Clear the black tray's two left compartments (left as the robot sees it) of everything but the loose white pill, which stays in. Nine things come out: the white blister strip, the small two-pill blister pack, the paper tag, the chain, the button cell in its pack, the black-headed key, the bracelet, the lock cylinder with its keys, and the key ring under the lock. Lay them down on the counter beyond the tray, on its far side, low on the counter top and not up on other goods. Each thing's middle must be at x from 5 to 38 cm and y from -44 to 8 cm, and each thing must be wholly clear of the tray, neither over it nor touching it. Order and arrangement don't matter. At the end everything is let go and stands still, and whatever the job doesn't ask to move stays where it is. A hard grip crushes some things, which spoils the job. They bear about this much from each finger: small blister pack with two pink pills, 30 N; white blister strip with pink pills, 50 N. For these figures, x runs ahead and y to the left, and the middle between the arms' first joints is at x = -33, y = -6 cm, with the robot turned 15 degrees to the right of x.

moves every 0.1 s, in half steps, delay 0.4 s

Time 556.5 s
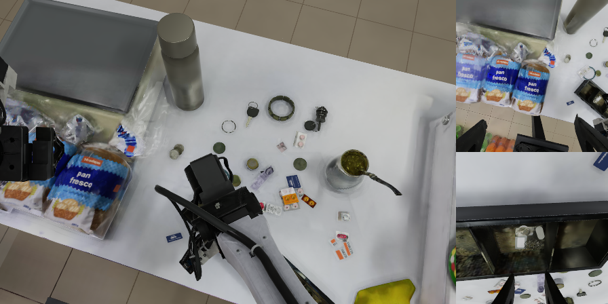C568 R503684286507598520429491569029 L429622300504590543600498495092

hold
hold
hold
hold
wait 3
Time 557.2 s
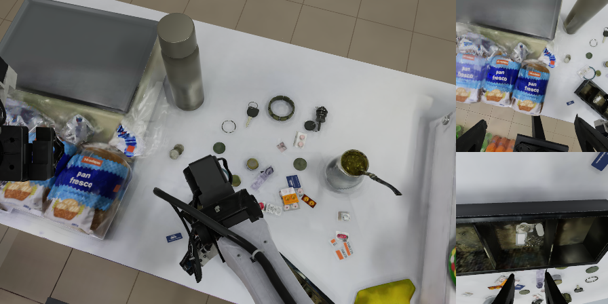C568 R503684286508598520428491569029 L429622300504590543600498495092

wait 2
R500512500496500499500
R500524498491500496500
R501540494486500495500
R502552491484500493500
R501548494486500493500
R503544493486500493500
R503540493486502495500
R503540493488502494500
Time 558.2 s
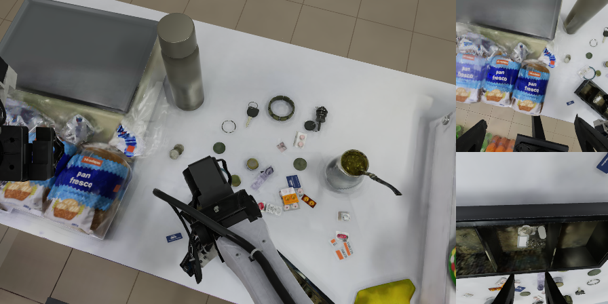C568 R503686285509598518428494569029 L429622300504590543600498495092

R503538495488502494500
R503536495489502496500
R503536495489502496500
R503534493491502496500
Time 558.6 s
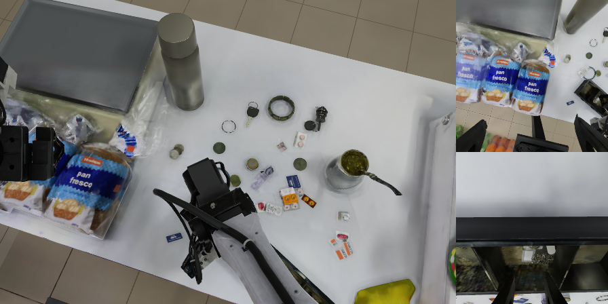C568 R504691284511598514427499569029 L429622300504590543600498495092

R503534493491502496500
R504530493491502496500
R504526493491502496500
R503526493491502496500
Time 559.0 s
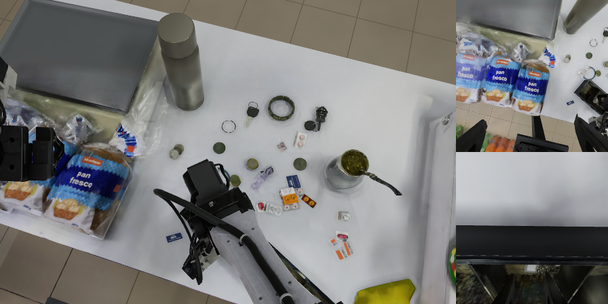C568 R504694283512599511427502569029 L429622300504590543600498495092

R503526495491502496500
R501526498493502497500
R501524498493502497500
R503526495491502496500
R503526495491502496500
R501524498493502497500
R501524498493502497500
R501524496493502497500
R503526495491502496500
R503526495491502496500
R501524498493502497500
R501524498493502497500
R503524495493502497500
R503526495491502496500
R503526495491502496500
R503526497493502497500
R501524498493502497500
R503526495491502496500
R503526495491502496500
R501524498493502497500
R501524498493502497500
R503526495493502497500
R503526495491502496477
R503526493491502496477
R503526495493502497491
R501520498493502497500
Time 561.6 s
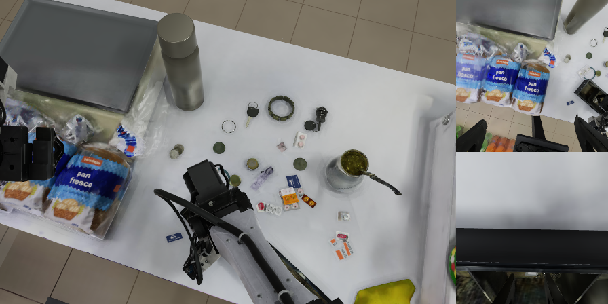C568 R504694283513599510427502569029 L429622300504590543600498495092

R503520495493502497500
R501520498493502497500
R501520498493502497500
R501520498493502497500
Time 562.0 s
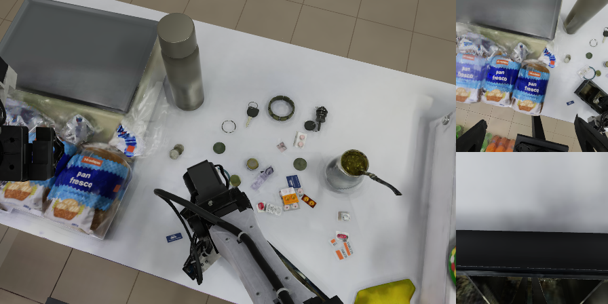C568 R504695283513599510427503569003 L429622300504590543600498495092

R501520498493502497500
R501520498493502497500
R497494507502502501500
R493470514509502504500
R486450520502500518500
R479430525497500531500
R476438528501500531500
R481456525504500526500
R486476511502500516500
R490482511501500512500
R493482512502502510500
R495480514502502510500
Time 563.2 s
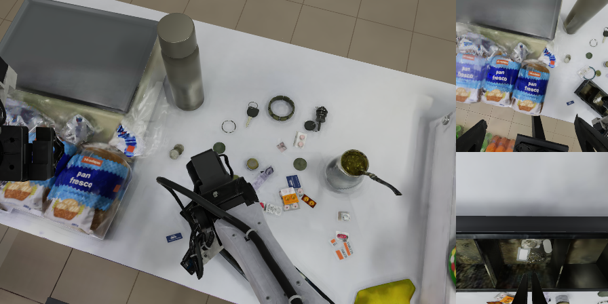C568 R502688284504600509427497568003 L429622300504590543600498495092

R495482514502502510500
R495482514502502510500
R497480513504502507500
R497480513504504507500
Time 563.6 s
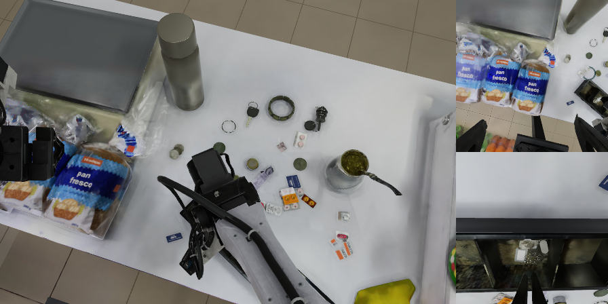C568 R501688284503600508426497568003 L429622300504590543600498495092

R497482513504504507500
R497480515504504507500
R497480513504504507500
R497480515504504507500
R497480515504504507500
R497480513504504507500
R497482515504504507500
R497480515504504507500
R497482513504504507500
R497480515504504507500
R497482513504504507500
R497480515504504507500
R497480513504504507500
R497480515504504507500
R497480515504504507500
R497482513504504507500
R497480515504504507500
R497480515504504507500
R497482515504504507500
R497480513504504507500
R504488509508506500531
R509494504511510495531
R514500497512512489515
R514500497508512492500
R508502498505510495500
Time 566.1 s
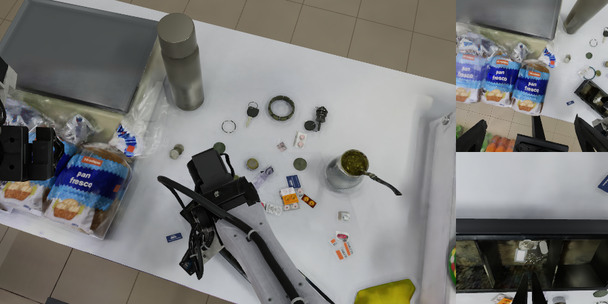C568 R501688284503600508426497568019 L429622300504590543600498495092

R504504501503508497500
R504508501500506498500
R501512498
R501516498498504499500
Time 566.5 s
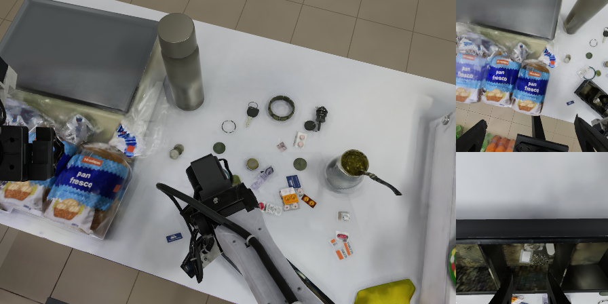C568 R503689283508599511428498570033 L429622300504590543600498495092

R503516497498504499500
R503516497498504499500
R501516498496504499500
R501514496496504499500
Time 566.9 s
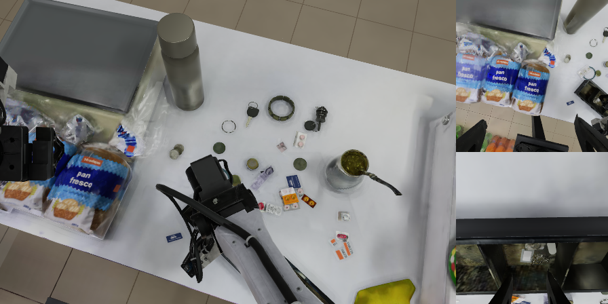C568 R504690283509599511429499570033 L429622300504590543600498495092

R501514498498504499500
R501514498
R501514498496504499500
R501514498496504499500
R501514498
R501514498
R501514498
R501514498
R501514498
R501512498
R500506500
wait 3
R501510498498502499500
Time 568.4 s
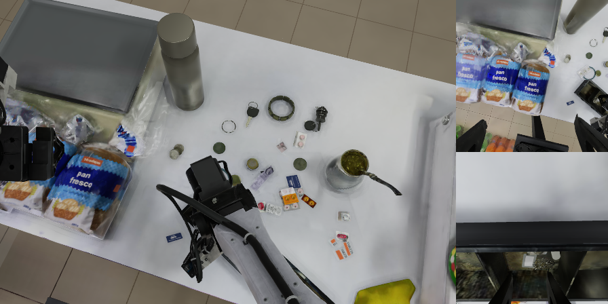C568 R504691283510599509429500571033 L429622300504590543600498495092

R501516496496502499500
R503520493495502497500
R503518493495500497500
R503518493496500499500
R503518493495500497500
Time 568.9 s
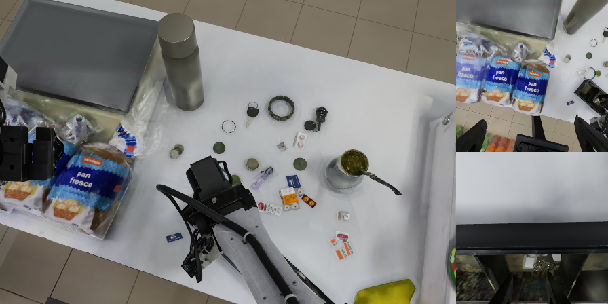C568 R504693282510599508430502571033 L429622300504590543600498495092

R504524491493500497500
R504524491493500497500
R504524491493500497500
R504524491493500497500
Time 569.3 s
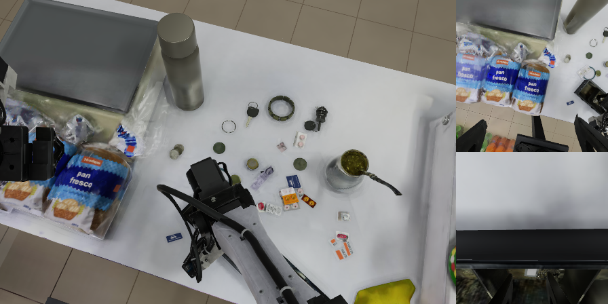C568 R504694282511599507430503572033 L429622300504590543600498495092

R504524491493500497500
R504524491493500497500
R504524491493500497500
R504524491493500497500
R504524491493500497500
R504524491493500497500
R504524491493500497473
R504524491493500497473
R506524488491500496489
R507522486491500496500
R507522486491500496500
R507522486491500496500
R507522486493500496500
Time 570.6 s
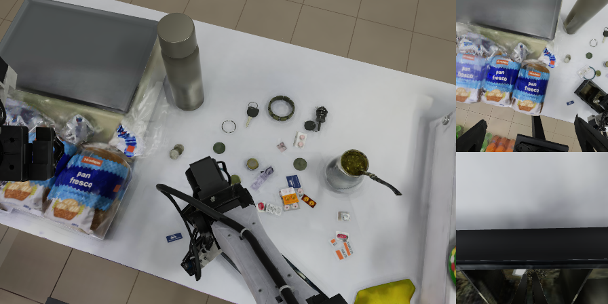C568 R504694283510599508430501572004 L429622300504590543600498495092

R507522486493500496500
R507522486491500496500
R507522486491500496500
R503498493500500500500
R500474502507500504500
R490454511506494515500
R482432519502490524500
R480434521504490524500
R481440531509492522500
R487452522510494516500
R488456519511496512500
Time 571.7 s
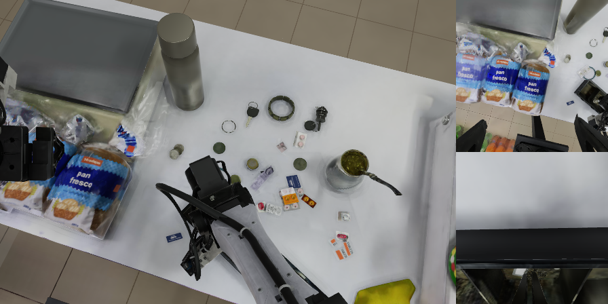C568 R503693282510599505429503571004 L429622300504590543600498495092

R490456521511498512500
R492456520511498512500
R492456520511498510500
R492456520511498510500
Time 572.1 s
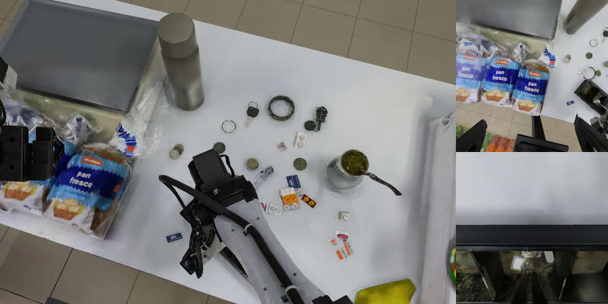C568 R502691283504600504428500569004 L429622300504590543600498495092

R492456520512498509500
R492456520512498509500
R492456520511498510500
R492456520511498510500
R492456520512498509500
R492456520512498509500
R494456520511498510500
R494456520511498510500
R492456520512498509500
R492456520512498509500
R492456520512498509500
R492456520512498509500
R492456520512498509500
R494458520512498509500
R492456520512498509500
R494462518511498510500
R495470515508498508500
R495472514506498507500
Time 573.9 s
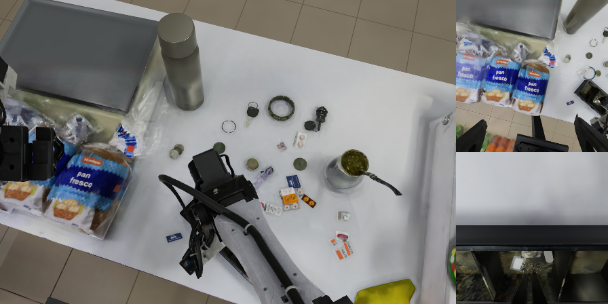C568 R502690284504600505428499569004 L429622300504590543600498495092

R497472513506498507500
R495472515508498506500
R497474513508500506500
R497474513508500506500
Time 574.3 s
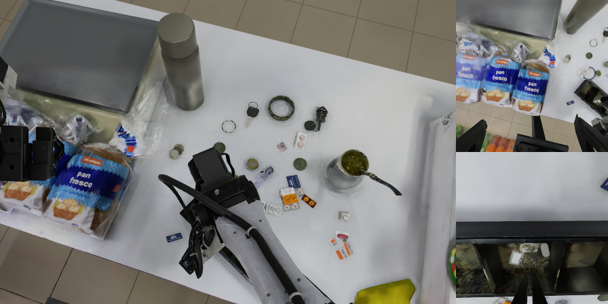C568 R501689284503600506428498569003 L429622300504590543600498495092

R497474513506500507500
R497474513506500507500
R499484515510500500524
R503492514511500495524
R505494511511500493512
R506500507507500494500
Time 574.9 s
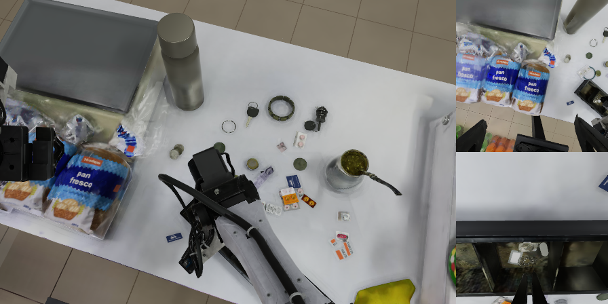C568 R501689284503600506428498569009 L429622300504590543600498495092

R506506501503500493500
R505512497
R503514495499500496500
R504518493497500495500
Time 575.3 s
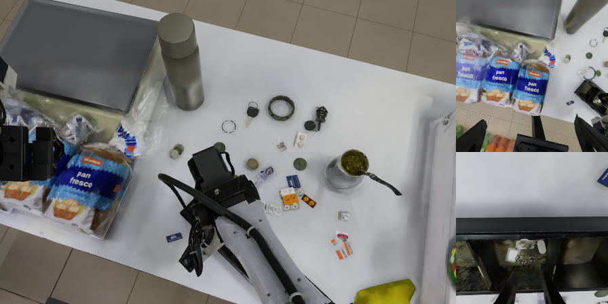C568 R502689286504600509428497569027 L429622300504590543600498495092

R504522493495500495500
R504522493495500495500
R503516493
R503510495
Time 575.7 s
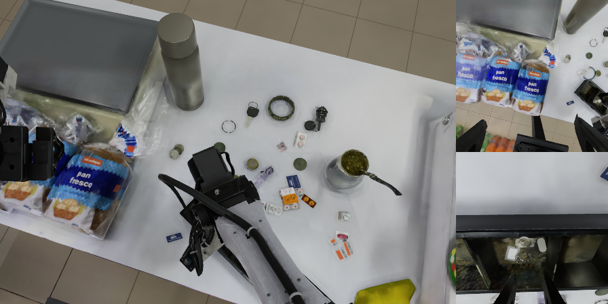C568 R502690286505599509428497569027 L429622300504590543600498495092

R503510495
R501510496
R503510495
R503510495
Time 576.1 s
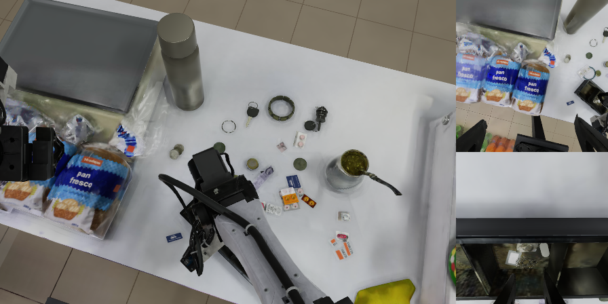C568 R502691285505600508428499569027 L429622300504590543600498495092

R503510495
R503510495
R501510496
R501508496
R501506496
R501504496
R501504496
R499504496
R499504496
R499504496
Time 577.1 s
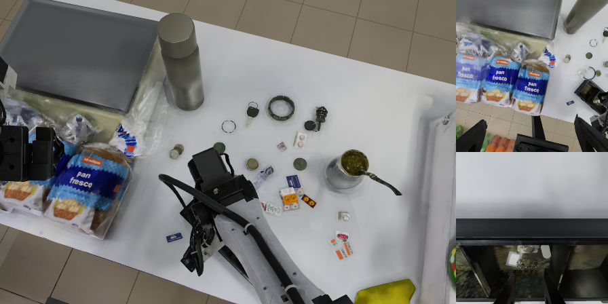C568 R502692285506600507428500569027 L429622300504590543600498495092

R501504496
R501504496
R501504496
R499504496
R500504498
R500504498
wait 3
R501512496498500499500
R503518493495500497500
R503522493495500497500
R503520495495500497500
R503518495495500497500
R501516498
R503520495495500497500
R503520495493500497500
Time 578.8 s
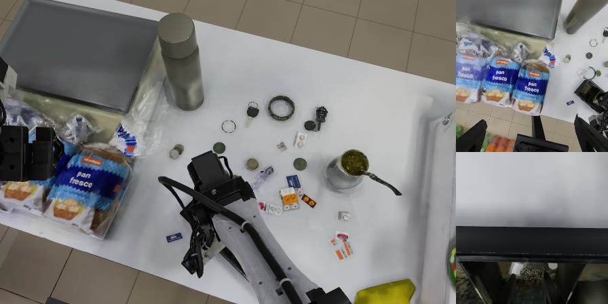C568 R503695284508600504428503569027 L429622300504590543600498495092

R501520496493500497500
R501520496
R501518498
R501518498
R501518498
R501520496
R501520496
R503518495
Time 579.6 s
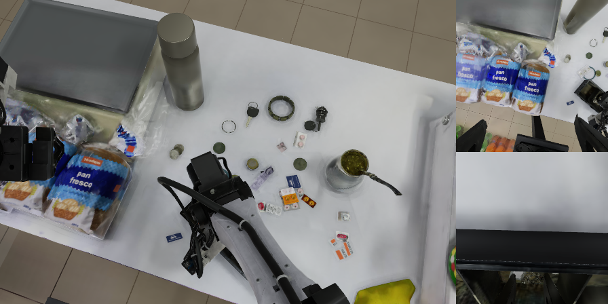C568 R503695284509600504427504569027 L429622300504590543600498495092

R503518495496500499495
R501518496496500499495
R501520496496500499490
R503520495494502499490
R504520493494502499492
R504520493494502499494
R504520493494500499495
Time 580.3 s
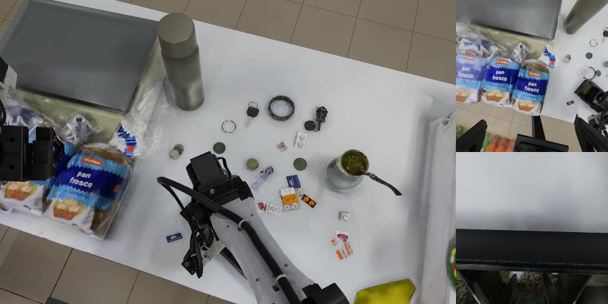C568 R503695284509600504427504569021 L429622300504590543600498495092

R506520492494500499495
R506520492493500497505
R506520492493500497500
R504520493494500499500
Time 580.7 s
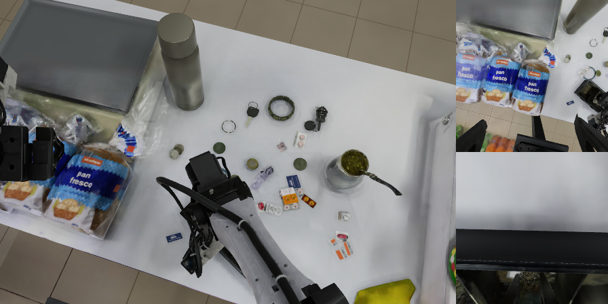C568 R503695284509599505427503569019 L429622300504590543600498495092

R504520493494500499500
R506520492494500499500
R506520492494500499500
R506520492494500499500
R504520491494500499500
R502494500500500502500
R498468509508500506500
R494448512514500509500
R489428515519500512500
R488412517524500513500
R486410518526500512500
R489424515521500511500
R492436510517500510500
R497440507512504507500
R499438504508508506500
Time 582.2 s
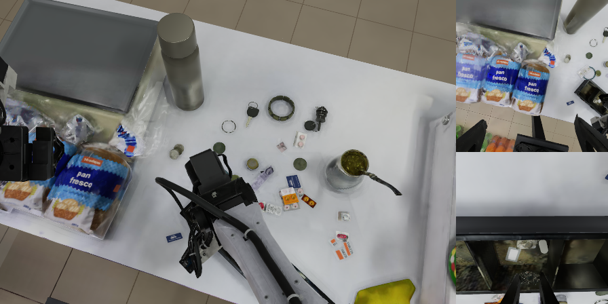C568 R502687286505599513427495569019 L429622300504590543600498495092

R501444504506516507500
R498446511509522510500
R506452515509530510500
R512454518507536511500
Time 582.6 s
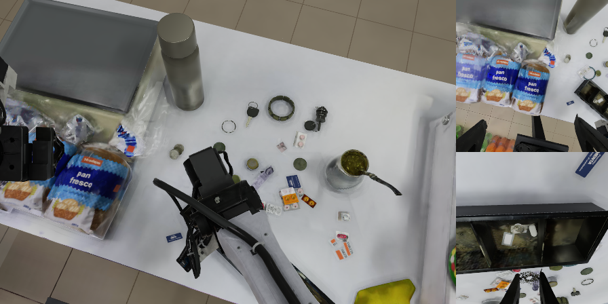C568 R502682285504599515428492569019 L429622300504590543600498495092

R522458526505540513500
R535462535505546513500
R545470541503550514500
R541476542501550514500
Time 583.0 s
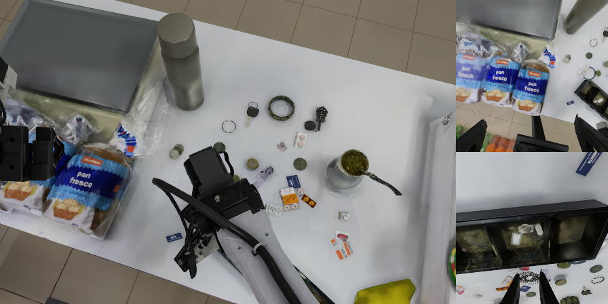C568 R502680284505599513436493577019 L429622300504590543600498495092

R533484544500550516500
R525488545498550519500
R520488549500552518500
R516486550501552520500
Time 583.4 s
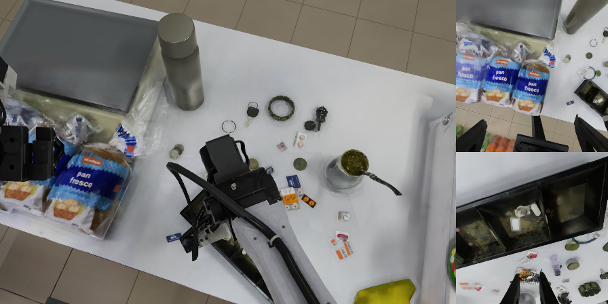C568 R509677288506599513456491589019 L429622300504590543600498495092

R514486550503552520500
R512486551503552520500
R510486551503552520500
R510486553503552520500
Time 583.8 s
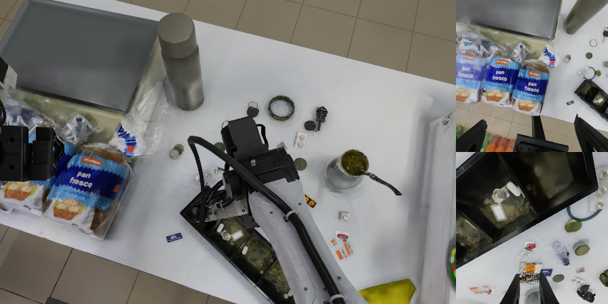C568 R514678294504599510480491598019 L429622300504590543600498495092

R510486553503554522500
R510486553503554522500
R510486553503554522500
R508486553503554520500
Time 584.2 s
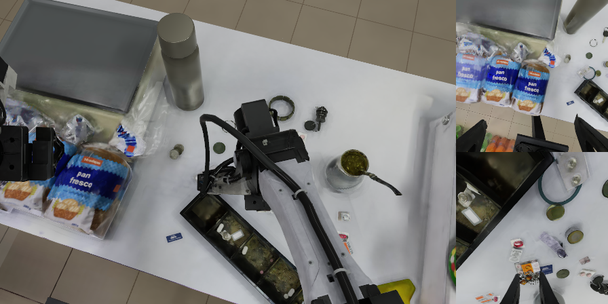C568 R516679302501600509508491599019 L429622300504590543600498495092

R508486553501554520500
R508488553503554522500
R511488557503554522500
R511490555503554522500
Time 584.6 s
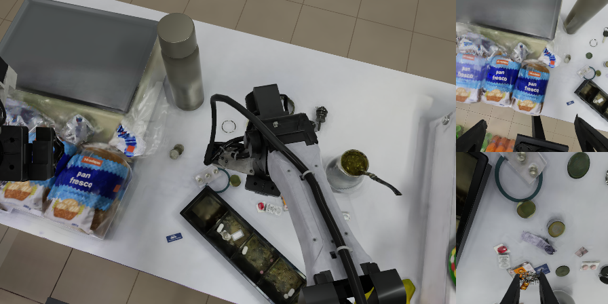C568 R518680309497599510534492594019 L429622300504590543600498495092

R510492559503552522500
R509496557503552520500
R511506565503552520500
R511512565505552519500
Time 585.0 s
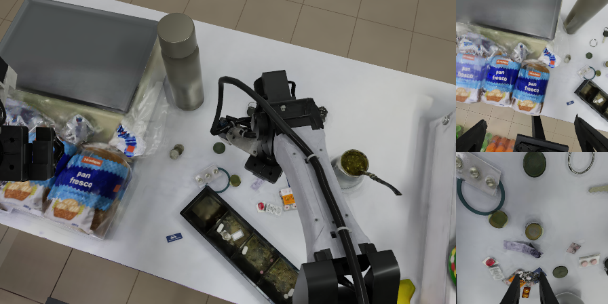C568 R519681316494599511554494584019 L429622300504590543600498495092

R509508549504540518500
R506512536503526514500
R503510532505514511500
R503512532506508509500
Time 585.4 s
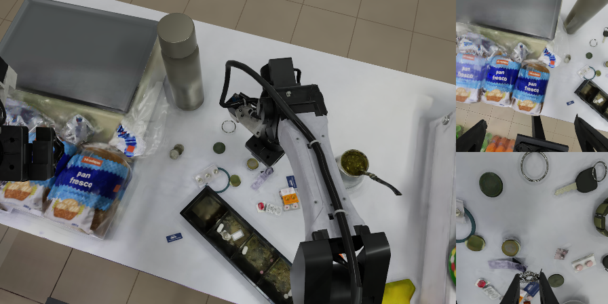C568 R520685325491599513573497568019 L429622300504590543600498495092

R504512528506506509500
R504506528506504509500
R504502526506504509500
R504500526506504509500
